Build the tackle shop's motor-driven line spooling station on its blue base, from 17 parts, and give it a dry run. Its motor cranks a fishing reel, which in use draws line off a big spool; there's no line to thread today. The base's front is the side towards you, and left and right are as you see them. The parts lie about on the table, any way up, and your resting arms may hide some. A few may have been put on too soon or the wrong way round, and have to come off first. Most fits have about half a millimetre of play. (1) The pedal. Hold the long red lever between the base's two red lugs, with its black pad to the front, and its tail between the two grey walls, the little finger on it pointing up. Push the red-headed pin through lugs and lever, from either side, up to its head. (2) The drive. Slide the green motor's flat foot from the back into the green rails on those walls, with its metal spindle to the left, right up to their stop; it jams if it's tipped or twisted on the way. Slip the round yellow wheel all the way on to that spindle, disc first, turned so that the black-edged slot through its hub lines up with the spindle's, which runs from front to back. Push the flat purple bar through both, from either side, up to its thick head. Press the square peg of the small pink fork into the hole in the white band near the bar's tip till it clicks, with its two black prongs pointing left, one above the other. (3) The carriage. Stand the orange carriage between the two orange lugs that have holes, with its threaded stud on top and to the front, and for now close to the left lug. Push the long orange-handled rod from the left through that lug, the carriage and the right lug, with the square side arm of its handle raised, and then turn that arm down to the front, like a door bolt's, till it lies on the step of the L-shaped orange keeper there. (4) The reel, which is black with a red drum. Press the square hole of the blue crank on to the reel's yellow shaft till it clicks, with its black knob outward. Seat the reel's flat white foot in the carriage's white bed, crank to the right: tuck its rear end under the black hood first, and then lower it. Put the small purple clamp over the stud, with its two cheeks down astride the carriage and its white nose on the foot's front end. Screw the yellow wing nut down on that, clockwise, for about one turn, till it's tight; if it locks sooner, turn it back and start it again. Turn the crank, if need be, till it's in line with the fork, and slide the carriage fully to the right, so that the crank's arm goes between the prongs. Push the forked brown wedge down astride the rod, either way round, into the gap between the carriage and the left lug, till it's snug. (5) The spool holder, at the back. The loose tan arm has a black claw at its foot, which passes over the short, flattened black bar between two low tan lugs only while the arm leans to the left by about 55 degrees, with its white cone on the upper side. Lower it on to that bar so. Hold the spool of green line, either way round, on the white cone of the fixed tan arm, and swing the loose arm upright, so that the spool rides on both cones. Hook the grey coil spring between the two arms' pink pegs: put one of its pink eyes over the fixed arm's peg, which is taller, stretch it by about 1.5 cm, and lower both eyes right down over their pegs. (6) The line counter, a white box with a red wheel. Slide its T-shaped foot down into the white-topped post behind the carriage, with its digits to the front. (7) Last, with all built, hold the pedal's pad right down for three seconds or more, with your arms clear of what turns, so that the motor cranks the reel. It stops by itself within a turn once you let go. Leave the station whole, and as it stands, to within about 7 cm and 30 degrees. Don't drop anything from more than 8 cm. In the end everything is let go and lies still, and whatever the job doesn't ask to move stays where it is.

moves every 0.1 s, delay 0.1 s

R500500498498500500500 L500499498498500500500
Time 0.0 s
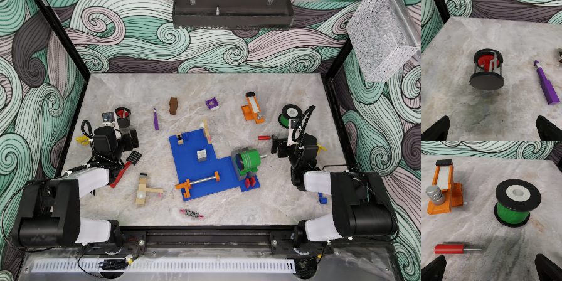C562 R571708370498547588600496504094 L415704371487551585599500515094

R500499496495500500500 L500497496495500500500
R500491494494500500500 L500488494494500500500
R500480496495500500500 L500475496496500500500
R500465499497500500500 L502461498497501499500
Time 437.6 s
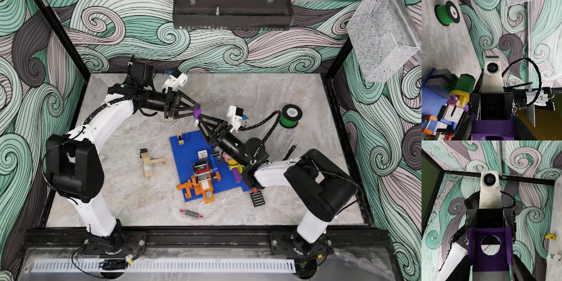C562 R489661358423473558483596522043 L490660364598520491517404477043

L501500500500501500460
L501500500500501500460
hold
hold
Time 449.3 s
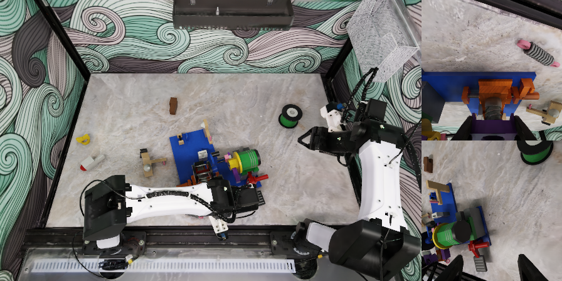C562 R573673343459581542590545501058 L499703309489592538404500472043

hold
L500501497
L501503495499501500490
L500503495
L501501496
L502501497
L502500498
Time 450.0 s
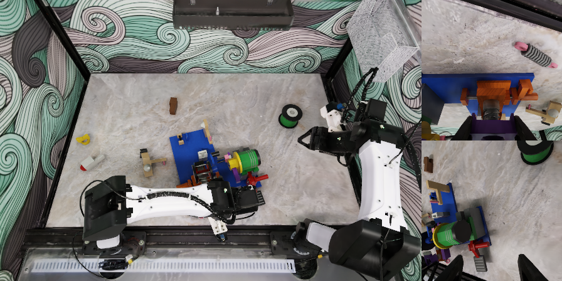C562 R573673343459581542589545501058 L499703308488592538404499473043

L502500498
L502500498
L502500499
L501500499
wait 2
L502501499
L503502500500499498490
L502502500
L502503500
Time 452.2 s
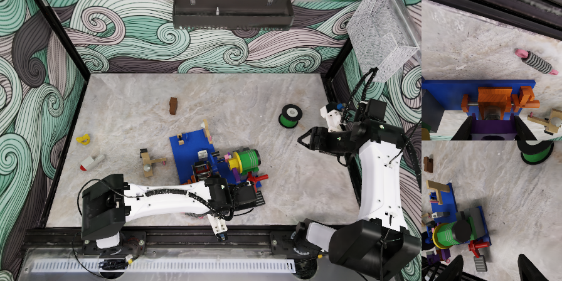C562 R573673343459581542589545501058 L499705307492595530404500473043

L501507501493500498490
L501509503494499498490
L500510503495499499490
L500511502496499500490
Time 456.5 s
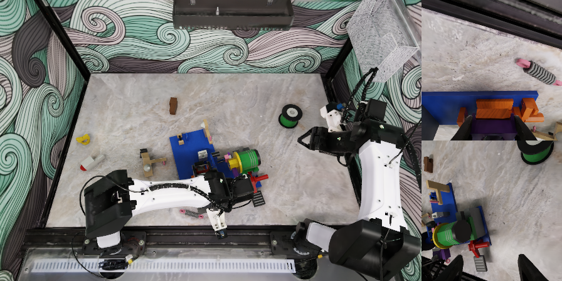C562 R573673343459581542589545501058 L499709308492597522404499472043

L500500500500500500516
L500500500500500500515
L500499501
hold
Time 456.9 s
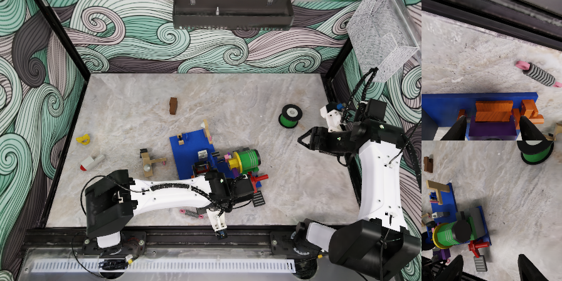C562 R573673343459581542589545501058 L499710307492597521404498472058

hold
L496490497500500502500
L493482493500500504500
L491466496500498505500
L492452500500496504500
L492440513501491503493
L488435524501488503493
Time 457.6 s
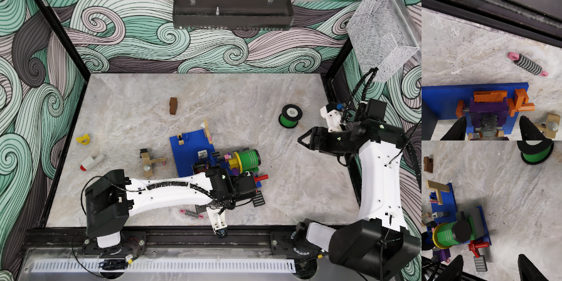C562 R573673343459581542589545501058 L498702307488597520404494471057

L482439538502482502488
L477448546502480502492
L474466543501480503488
L475478540501482502492
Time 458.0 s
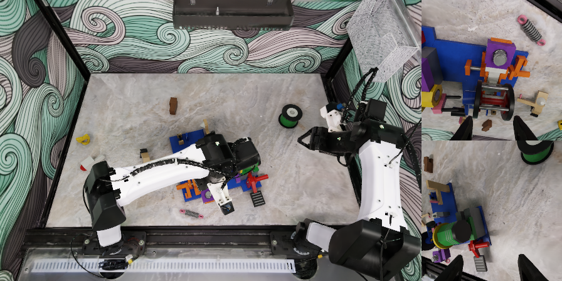C562 R573673343459581542589545501058 L497684320489598519411499455043

L477484538502483501495
L484488525502488501500
L484491526503488501500
L482493528503487501500
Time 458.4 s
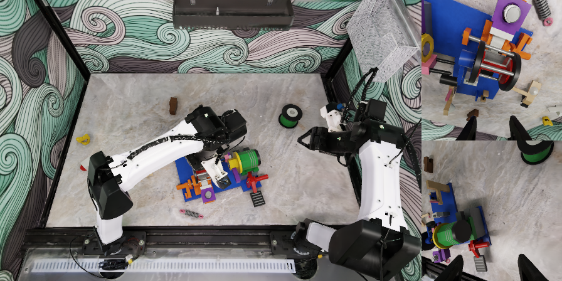C562 R573673343459581542589545501058 L491680332486597517419498441037

L477494536503484500500
L482493530503487500500
L481494528504488500500
L479494528504487500500
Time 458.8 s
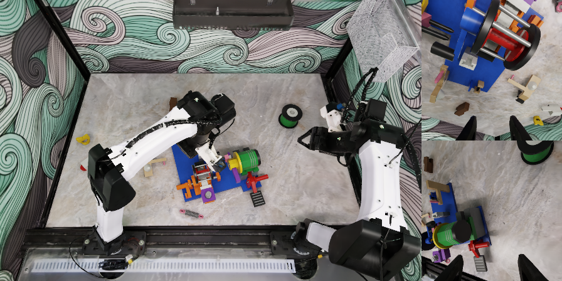C562 R573673343459581542589545501058 L484680342483598515428498430037

L474495533504485501500
L479494528504488500500
L477495527503488501500
L476495526503488501500
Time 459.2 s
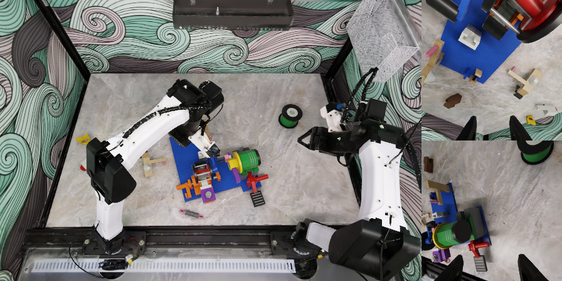C562 R573673343459581542589545501058 L477681350482597513438499421037

L471495531504485501500
L475495524504488501500
L473495522503488501500
L473495522504488501500
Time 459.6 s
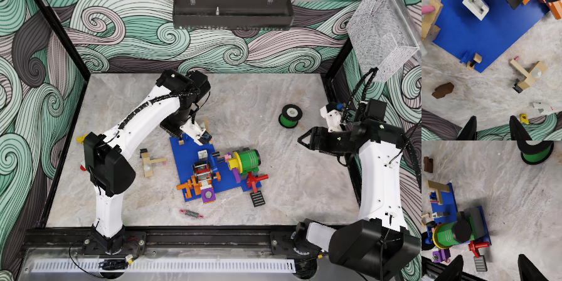C562 R573673343459581542589545501058 L469681358481597511449500414037

L468495527504485501500
L473495522503488501500
L471496521503488502500
L469496519503488502500
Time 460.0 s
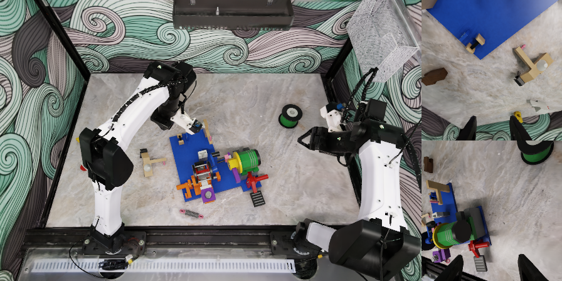C562 R573673343459581542589545501058 L459682366480598509461500408037

L463496521503486502500
L470495517503488502500
L469495516503488502500
L468495515503488502500
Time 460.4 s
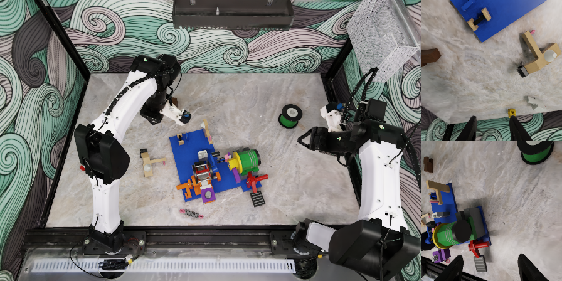C562 R573673343459581542589545501058 L449683372479598507473501404037

L462496517504486502500
L468496514503488502500
L466496513503488502500
L466496514504488502500
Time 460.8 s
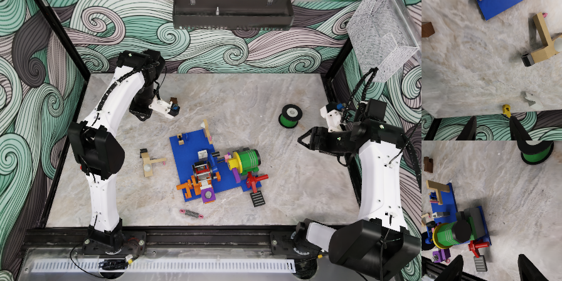C562 R573673343459581542589545501058 L439683376478598505485501401037

L460496514503486503500
L468495511503489503500
L466496510503489503500
L464496507503489503500
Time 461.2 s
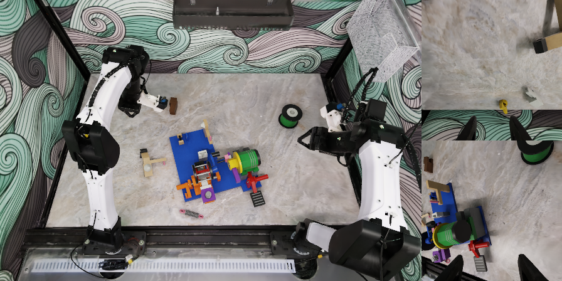C562 R573673343459581542589545501058 L429684379478597503496502400037

L458496509503486503500
L466496509503489503500
L465498508503488503500
L464500505503489503500
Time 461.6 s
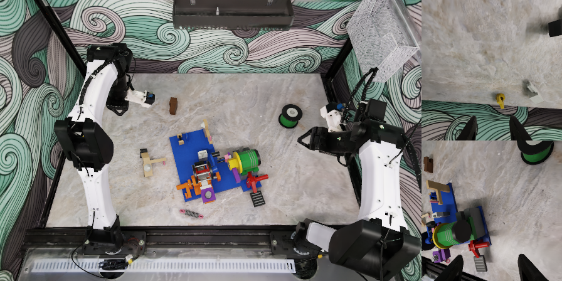C562 R573673343459581542589545501058 L418685381477597501508503400037

L458501506503487503500
L466500507504489503500
L465504508504489503500
L465506508505489504500
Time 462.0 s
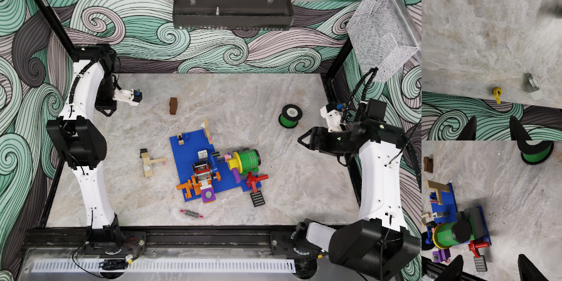C562 R573673343459581542589545501058 L405687381477597498520503402037

L460510508505488504500
L467509506504490504500
L466515504502490504500
L468519503502490504500
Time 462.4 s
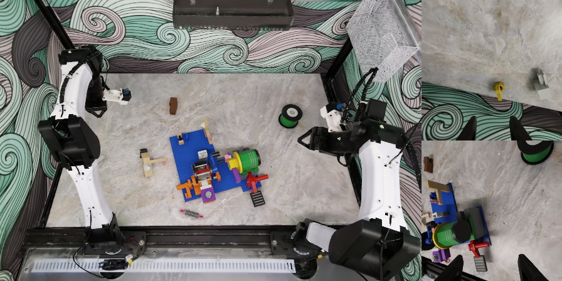C562 R573673343459581542589545501058 L395690382477597498530505405037

L465525501502490503500
L471519502502491503500
L472519500502492503500
L477518499502493504500
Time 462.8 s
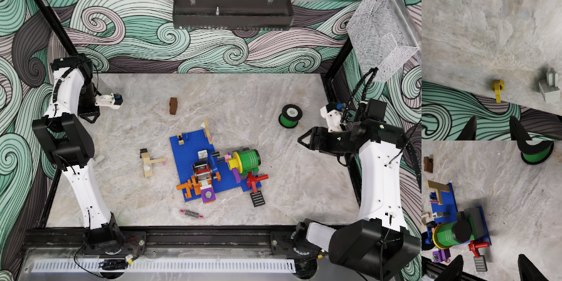C562 R573673343459581542589545501058 L387697380478597495537503407037

L479520496501493503500
L480514497501493504500
L482508498502494504500
L486507497501495504500
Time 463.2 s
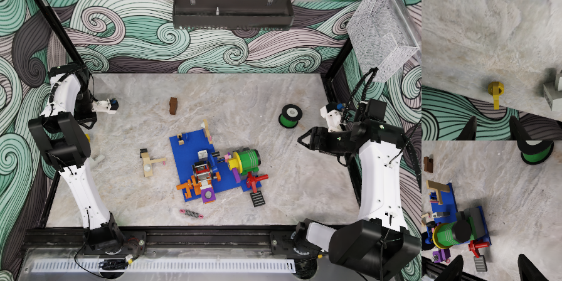C562 R573673343459581542589545501058 L383704378478597492542502409037

L488507495500496503500
L489504495500496503500
L489502496500496503500
L490501496500497503500
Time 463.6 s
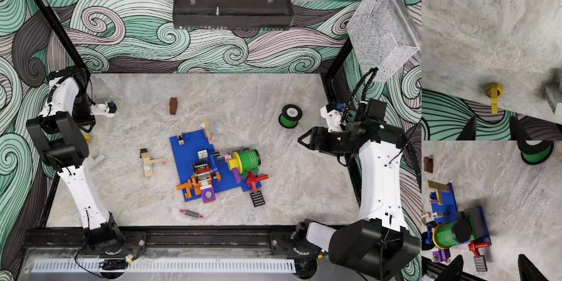C562 R573673343459581542589545501058 L380708376479597489545500410037

L491502496500497503500
L491503495499497503500
L492500496500497503500
L493498498500498503500
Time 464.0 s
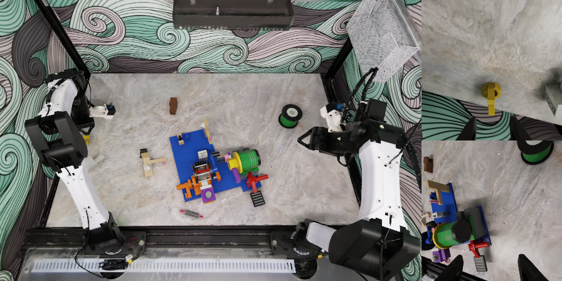C562 R573673343459581542589545501058 L379709374480597488546499411037

L494498499500498503500
L495497500501498504500
L495497500501498504500
L495497500500498503500
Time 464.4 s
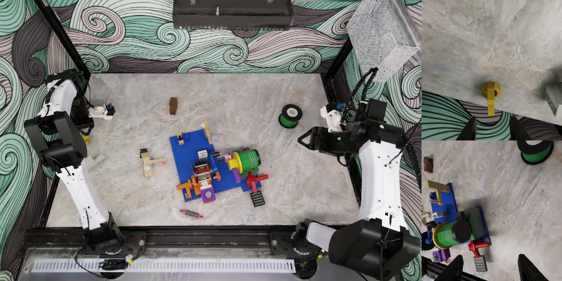C562 R573673343459581542589545501058 L379710374479597488546498411037

L495495501501499503500
L496495501
L497495501
L498496501
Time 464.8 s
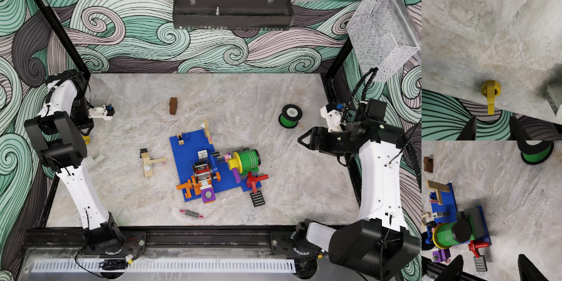C562 R573673343459581542589545501058 L378710374478597487547499412037

L499496502
L499496502
L499496502
L500497502
L500497502
L500497501
L500497501
L500497501
L500497501
L500497501
L500497501
L500498500
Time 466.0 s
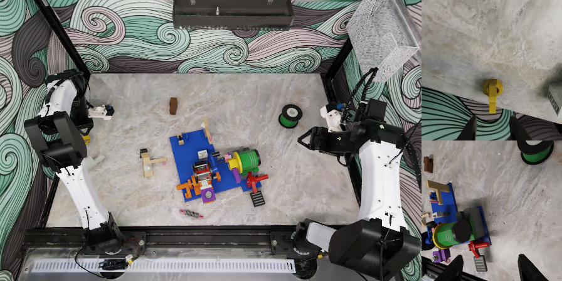C562 R573673343459581542589545501058 L377710374477597488547500412037

L500498500
hold
hold
hold
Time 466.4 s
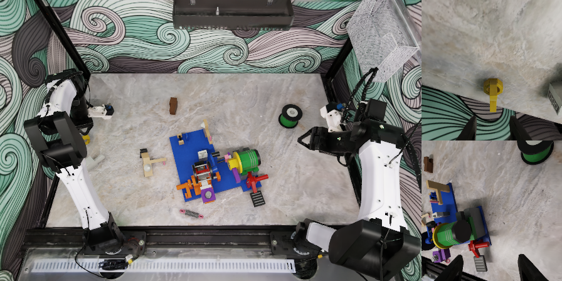C562 R573673343459581542589545501058 L377709374477597488547501412037

hold
L499506501
L498512503501501501500
L497517502
L497522499
L497523496
L496521496
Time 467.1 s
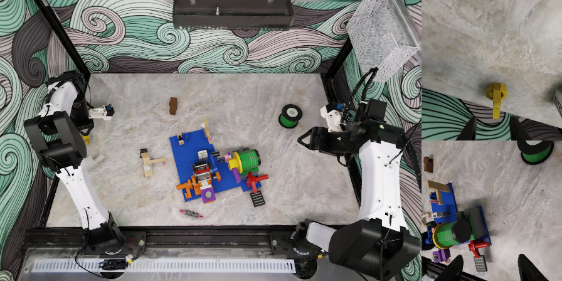C562 R573673343459581542589545501058 L377712375476597490547502412037

L497518497
L498516497
L499516496
L499515495497501500500
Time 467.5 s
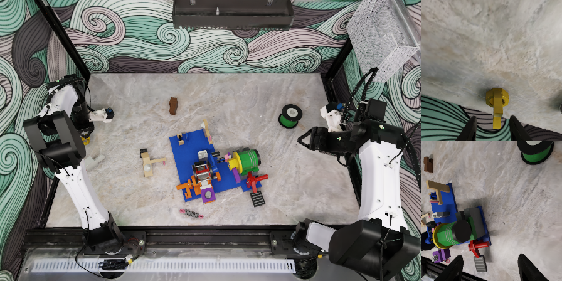C562 R573673343459581542589545501058 L376716375476597491548503412037

L499515494497501499500
L499515495497501499500
L500515494497501499500
L501516493496501499500
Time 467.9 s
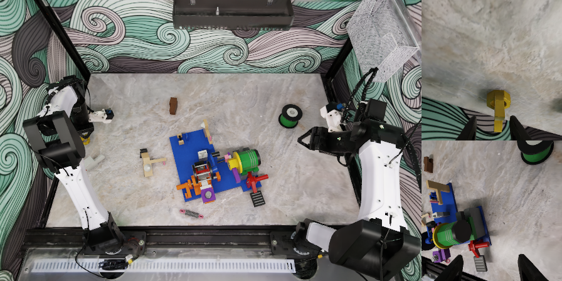C562 R573673343459581542589545501058 L375717375476597491548504412037

L502516493496501499500
L502514493496501499500
L502514493496501499500
L502514493496501499500
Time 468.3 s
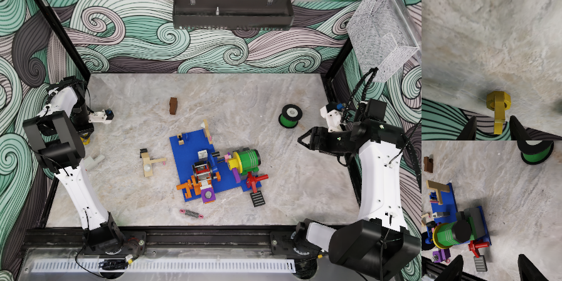C562 R573673343459581542589545501058 L375717374476597491548504412037

L502513494496501499500
L502513494496501499500
L502512495496501499500
L501510495497500499500
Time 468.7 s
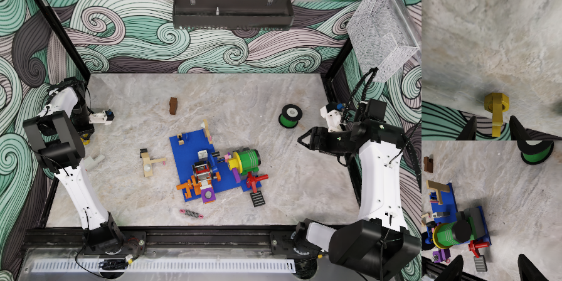C562 R573673343459581542589545501058 L375718374476597490547503412037

L501509497
L501508497
L500507499
L500504499
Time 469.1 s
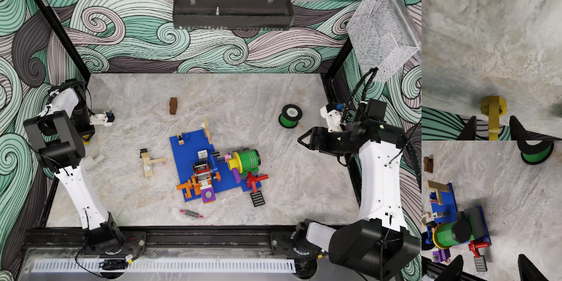C562 R573673343459581542589545501058 L375720373477597489547501412036

hold
hold
L500499501500500500463
L501499501500501500463
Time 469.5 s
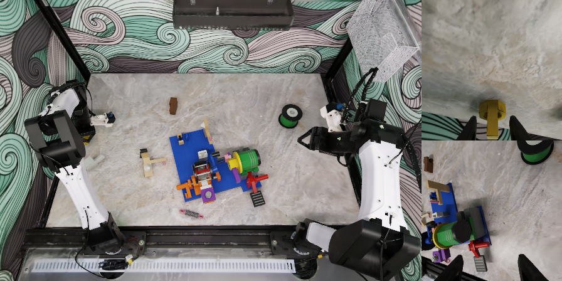C562 R573673343459581542589545501058 L375721373477597488547500412014

L501499501500500500486
L501499501500500500492
L501499501500500500492
L501499501500500500492
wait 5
L501491496498500500492
L502483492496500499492
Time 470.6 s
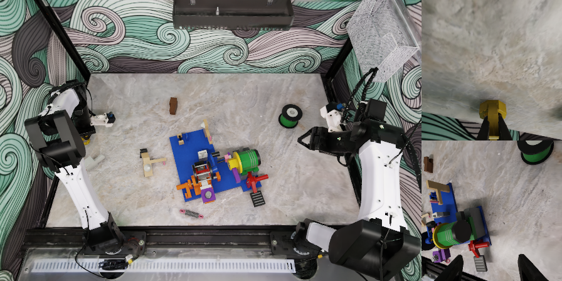C562 R573673343459581542589545501058 L375721373477597488547500412009

L512476497499493498492
L522472504501487497492
L528479508503483497491
L534488510503482496491
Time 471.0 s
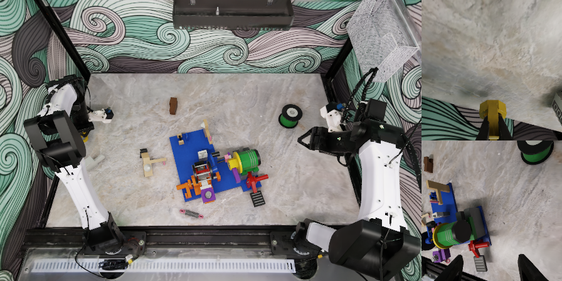C562 R573673343459581542589545501058 L377714374478596486553500415009

L536498508502482495491
L535503508502481494491
L538501510502479494491
L543499513503477495491
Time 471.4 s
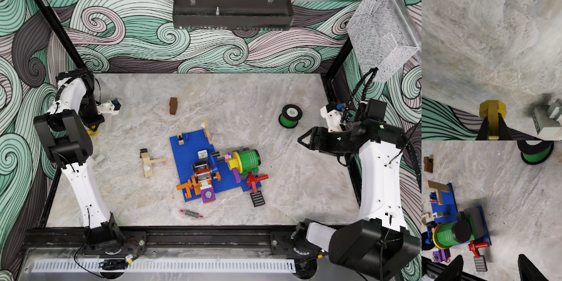C562 R573673343459581542589545501058 L386712378481597486565502424009

L541498512503479495491
L545499509502479495491
L546499507501477494491
L541499506500479495491
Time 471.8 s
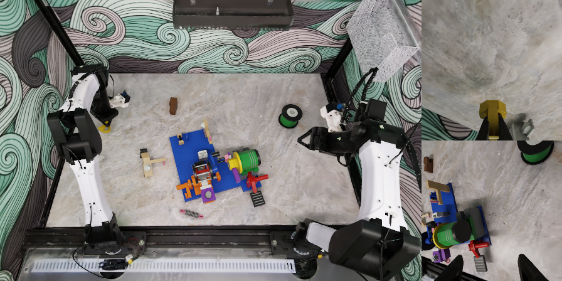C562 R573673343459581542589545501058 L398712383486598487577503436009

L543499505500478495491
L546499502499477495491
L542499501498479495491
L544499500498478495491
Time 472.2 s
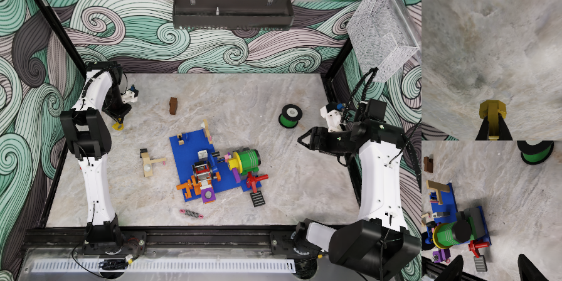C562 R573673343459581542589545501058 L412712386491599486588501453009

L546499499498476495491
L538499497498479496491
L540499496498478496491
L541499495498476496491
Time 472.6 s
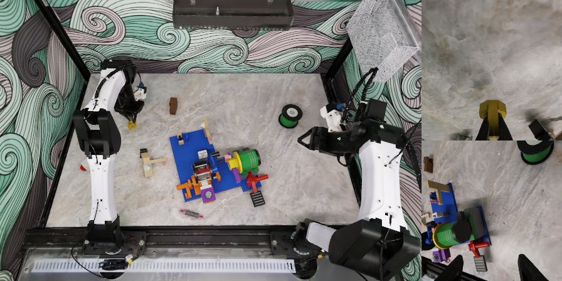C562 R573673343459581542589545501058 L423712387495599485595500468009

L539499492498473496491
L537498490497471497491
L531498486497470497491
L526497484498470497491
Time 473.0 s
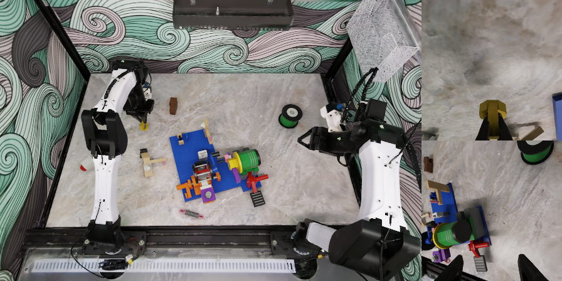C562 R573673343459581542589545501058 L434713385500599483599498490009

L522494480498470497491
L522484484502470498491
L521478486504470498491
L522478485503471498491
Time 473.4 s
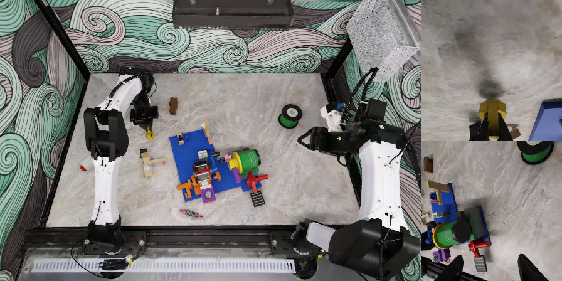C562 R573673343459581542589545501058 L439716377504597476599501517009

L520483484502474498491
L518488484500477498491
L514490485500481498491
L513489487501485497491
